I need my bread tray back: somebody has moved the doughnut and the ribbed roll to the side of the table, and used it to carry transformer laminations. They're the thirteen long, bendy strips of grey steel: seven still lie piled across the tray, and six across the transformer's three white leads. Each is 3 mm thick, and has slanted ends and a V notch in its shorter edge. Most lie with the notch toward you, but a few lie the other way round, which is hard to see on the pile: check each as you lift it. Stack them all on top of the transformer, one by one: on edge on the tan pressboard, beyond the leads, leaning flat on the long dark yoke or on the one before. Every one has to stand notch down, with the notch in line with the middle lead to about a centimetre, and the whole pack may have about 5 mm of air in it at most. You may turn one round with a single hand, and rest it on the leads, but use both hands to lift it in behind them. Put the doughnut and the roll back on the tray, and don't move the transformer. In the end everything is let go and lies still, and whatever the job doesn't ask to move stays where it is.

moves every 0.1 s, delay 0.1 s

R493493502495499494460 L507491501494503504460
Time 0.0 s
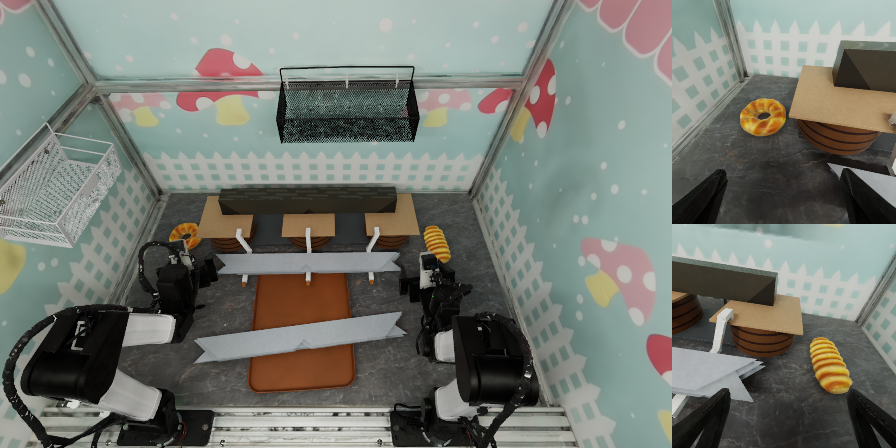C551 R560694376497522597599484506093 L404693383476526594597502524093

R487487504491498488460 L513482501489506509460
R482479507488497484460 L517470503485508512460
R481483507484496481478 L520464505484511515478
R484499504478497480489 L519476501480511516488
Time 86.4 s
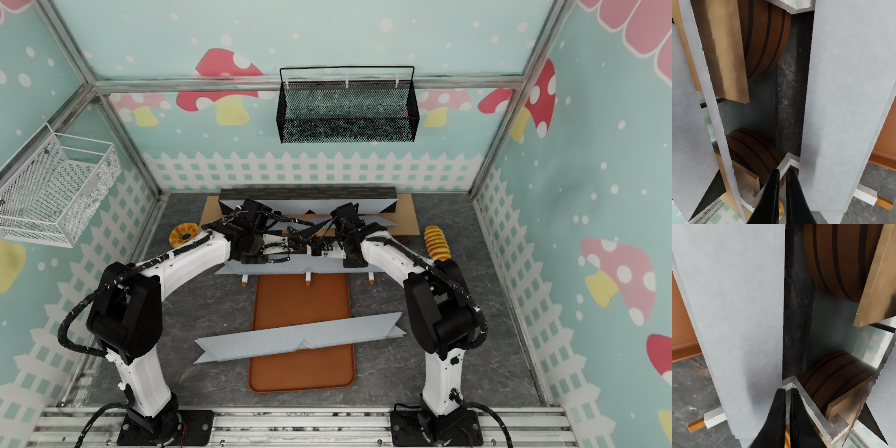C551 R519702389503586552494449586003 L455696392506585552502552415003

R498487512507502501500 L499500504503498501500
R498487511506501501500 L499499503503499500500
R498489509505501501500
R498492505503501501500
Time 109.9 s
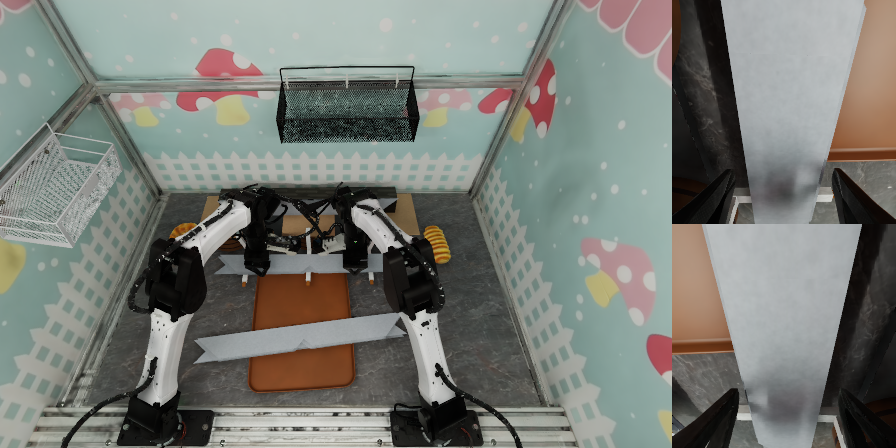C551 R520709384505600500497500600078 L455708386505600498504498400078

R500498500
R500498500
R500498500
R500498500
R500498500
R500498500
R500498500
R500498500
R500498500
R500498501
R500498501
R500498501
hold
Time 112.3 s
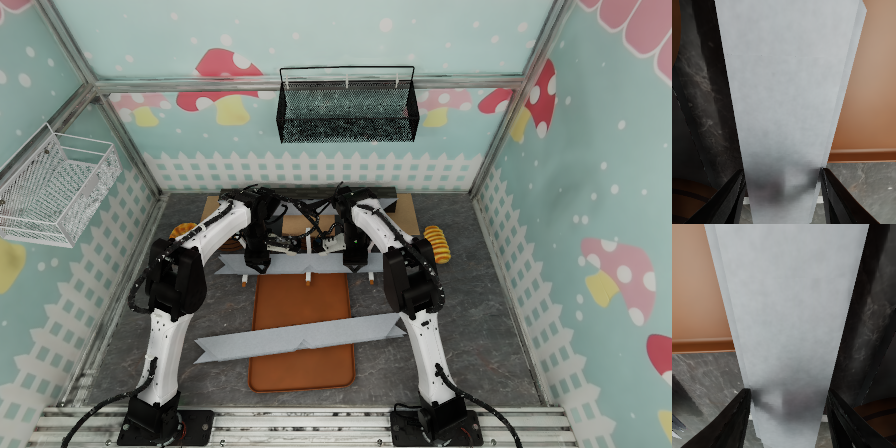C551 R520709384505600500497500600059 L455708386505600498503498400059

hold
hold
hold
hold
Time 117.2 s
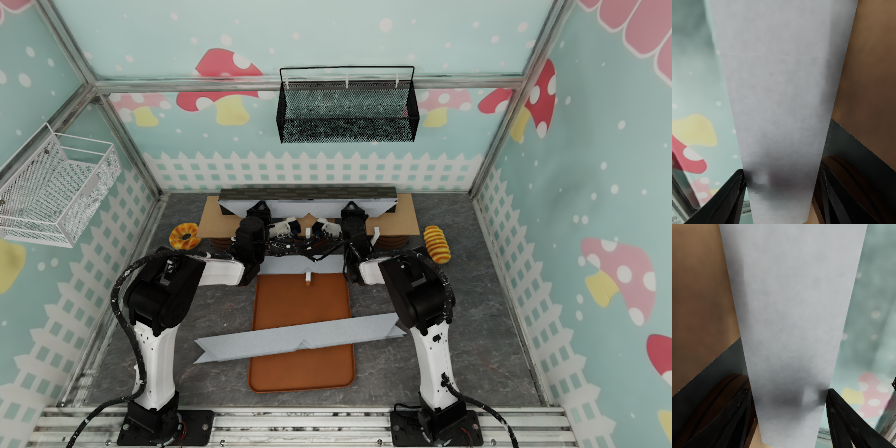C551 R518693422502517598498402517059 L454691422504521598501598479059

R498498508 L498497502503500500500
R498499508 L498496502503500500500
R499499507 L498497501503500501500
R499499504 L498496501
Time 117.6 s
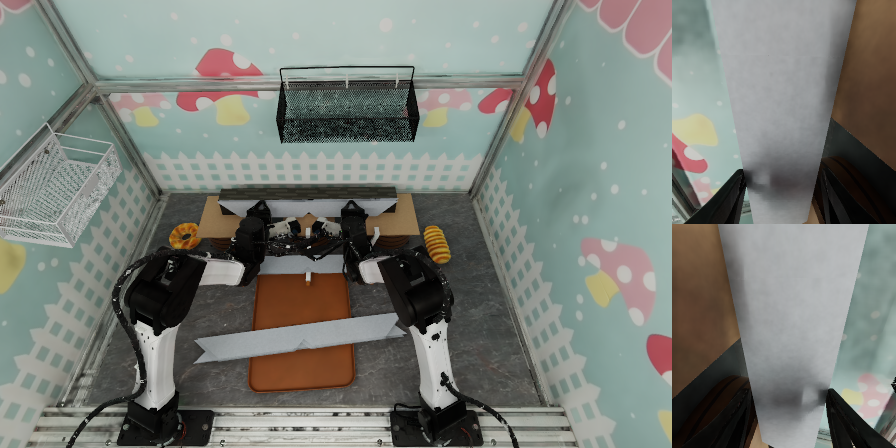C551 R518693424503516599498401516059 L453691422504520598502598480059

R499499502 L498497500
L499497500
L499497499
L499497499
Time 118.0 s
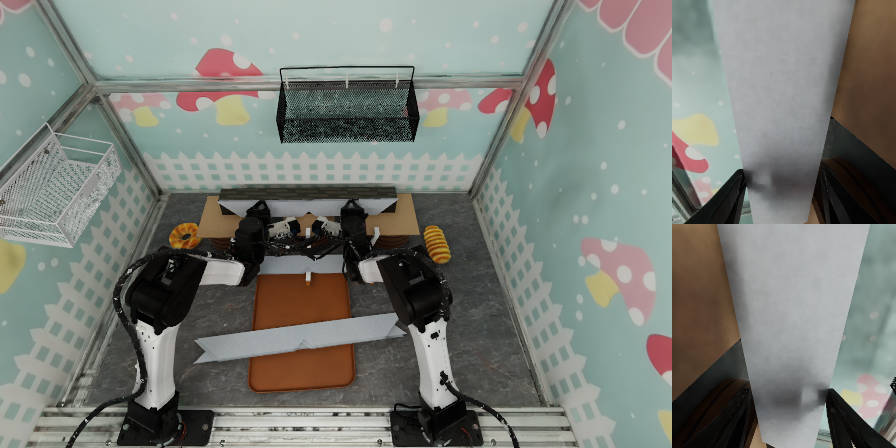C551 R518693425502515599498401515059 L453691422504518598502598482059

L499497499
L499497499
L499498499
L500498499
L500498499
L500498499
L500498499
hold
L500498500
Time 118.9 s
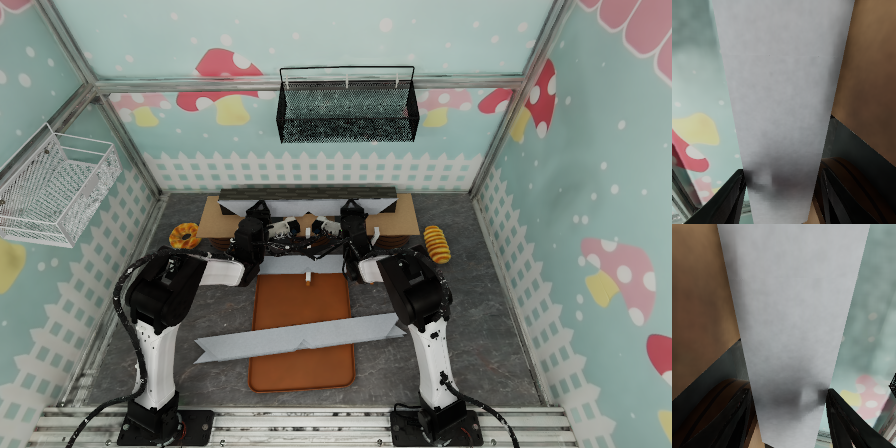C551 R518693425502515599497401515059 L453691422504518598502598482059

hold
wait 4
R500500499500500500528 L501498500500500500528
R500500499500500500528 L501498500500500500528
R500498500501501503517 L500499500500500497517
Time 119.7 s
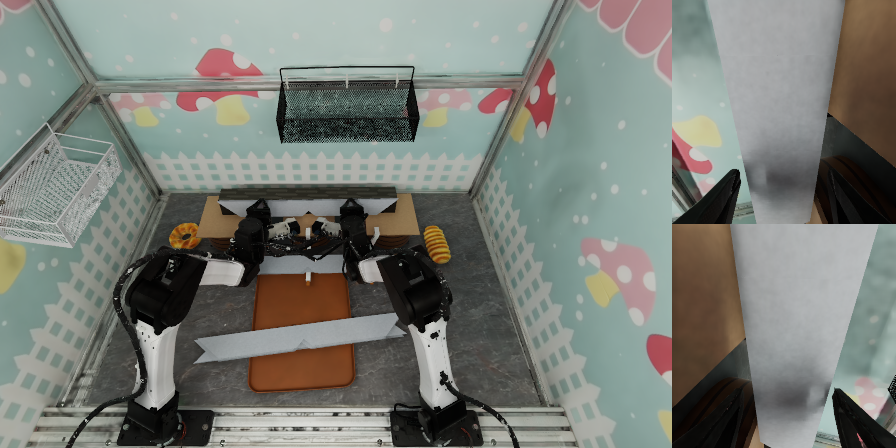C551 R518693425502516599493402516078 L453691422504518598497598482078

R500496500501501505500 L500498500500499494500
R499496500502501505500 L500499500500499494500
R499496500502501505500 L500499500500499494500
R499496500502501505500 L500499500500499495500
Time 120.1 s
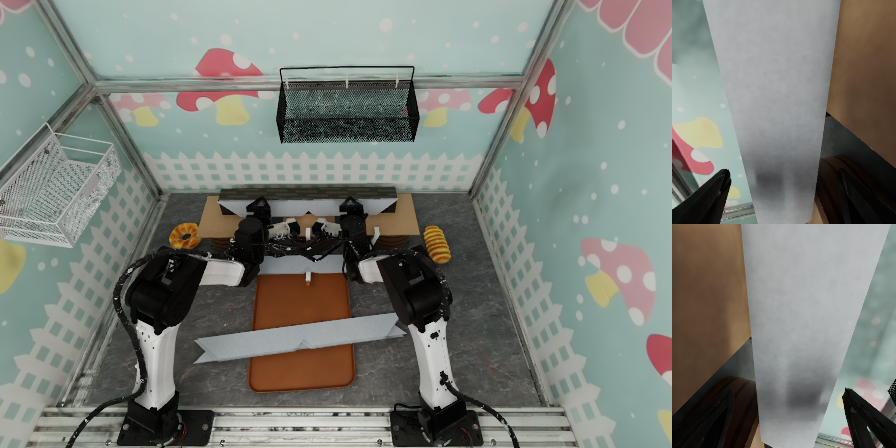C551 R518694424502516599493402516086 L453691422504518598497598482086

R500496500502501504500 L500499500500500496500
R501496496502501503500 L500499495
R501497492 L501499491
R502498482500500500500 L501497482499500500500
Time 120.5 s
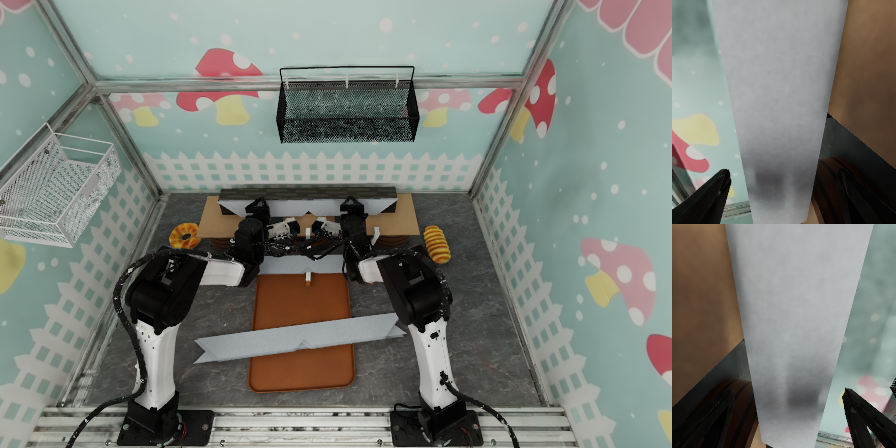C551 R518693425502515599497401515086 L453692422504519598501598481086

R503497474498501499500 L501489476
R501485464492500499500 L502476469495500499500
R499468460489500501500 L505470463490500499500
R500466467490501501500 L505473471490500499500
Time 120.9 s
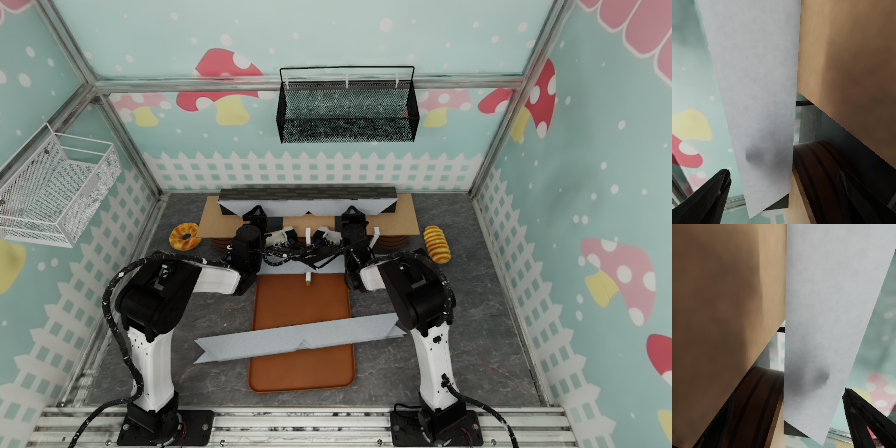C551 R519696417502522598496403522086 L452692414503525597501597475086

R502479468485501500500 L503485472485500500500
R505503467477501497500 L500505471478500502500
R505516466471501495500 L501515471472500503500
R504511468470500496500 L504509473472500502500
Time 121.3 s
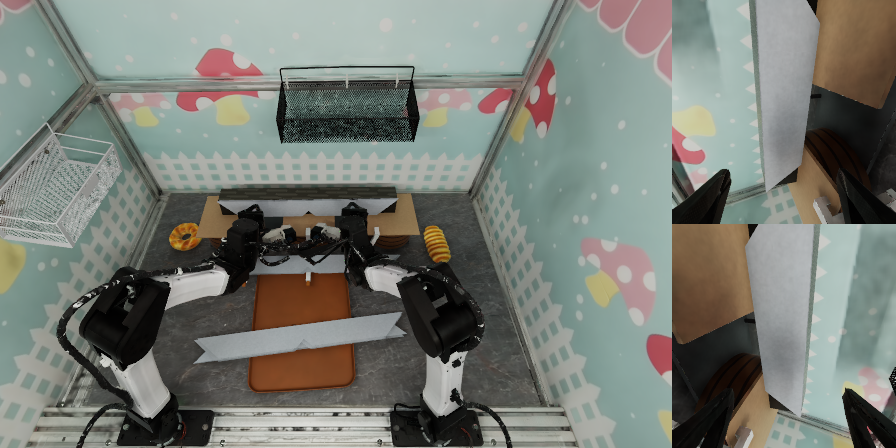C551 R518687408502533594498406533086 L452685405504537593503593463086

R502504471471500497500 L507503478473501500500
R502503471471499498500 L507504477472501500500
R502507470470499498500 L507508476471502500500
R503510469469499497500 L507509475471502501500
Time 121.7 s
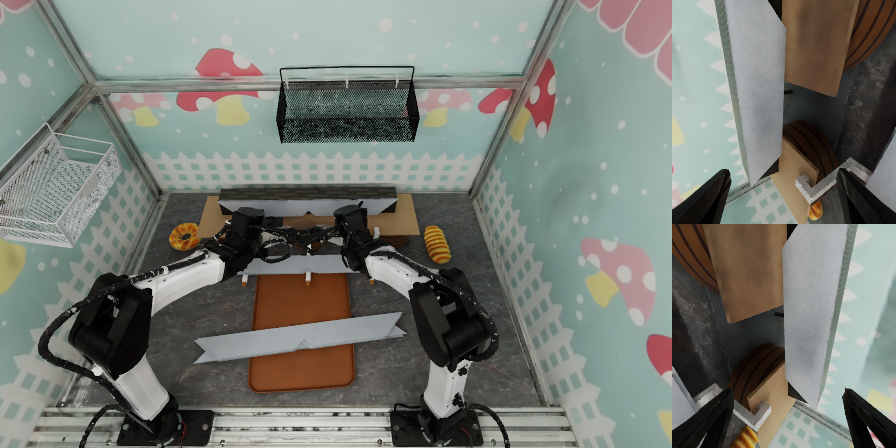C551 R518687403503555584498416555086 L453684400503558581504581442086

R505511469469499497500 L506512475470502501500
R506515469468499497500 L505517475469502501500
R506523468466498496500 L503524475467502502500
R508527467464498495500 L500528473465502502500
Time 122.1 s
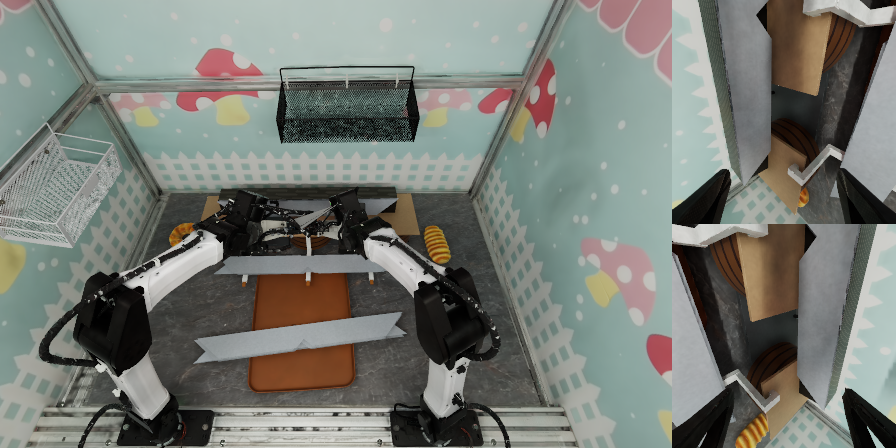C551 R516684398501571570499430572086 L456681397505574567506567426086

R510526466464499495500 L500527472466503502500
R510522465465499496500 L497525472466502502500
R510519467472499496500 L496521476474502502500
R510518467473498496500 L497520476475502502500
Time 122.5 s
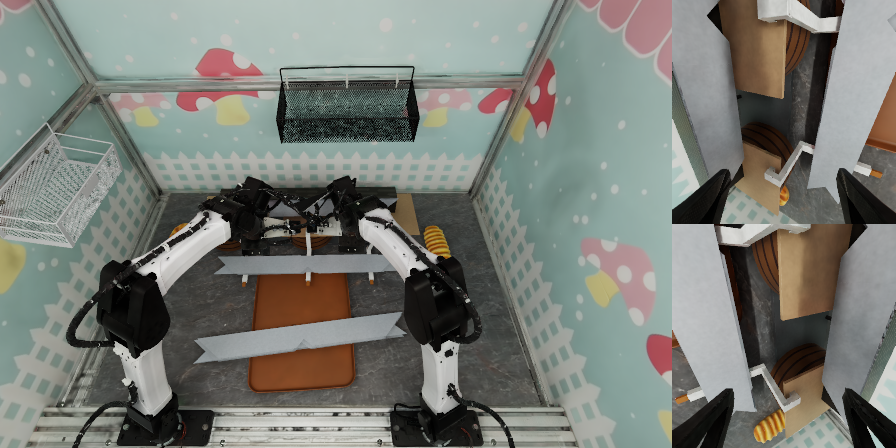C551 R517687395503588548498452588086 L457684393505590544505544410086

R509517467473498496500 L497520476475502502500
R508514472475498497500 L498517481477502501500
R509515471474498497500 L497518480476502501500
R509515469472498497500 L496519478474502501500
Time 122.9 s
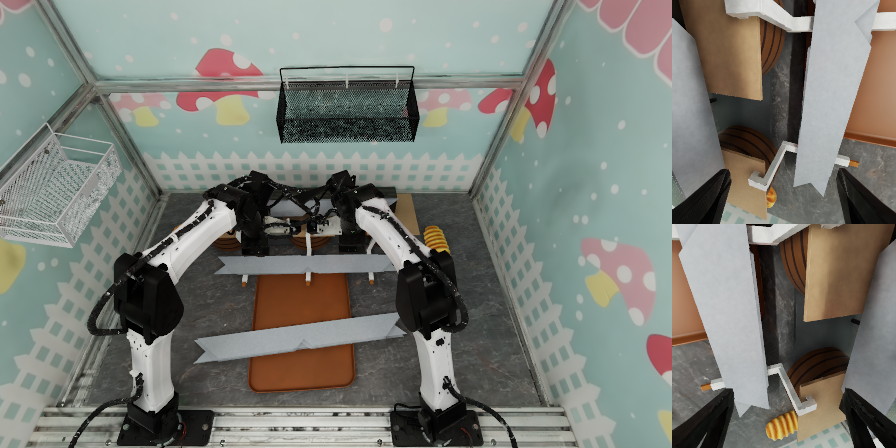C551 R517689392503594535498465594086 L457686391505595531505530405086

R509514470474498497500 L497517479476503501500
R509511470478498497500 L497516479480503502500
R510509469483498497500 L497513479484503502500
R508505473486498497500 L498510482488503502500
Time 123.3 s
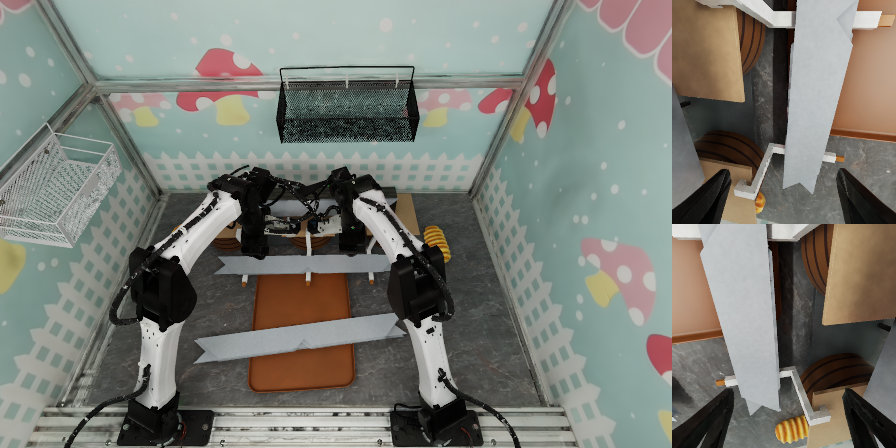C551 R517691390503598521498479598086 L456689389505598517506516402086

R507504478489498498500 L499509487491503501500
R507503480490498498500 L499509489492503501500
R506504481491498498500 L499509490493503501500
R506503483492498498500 L499508492494503501500
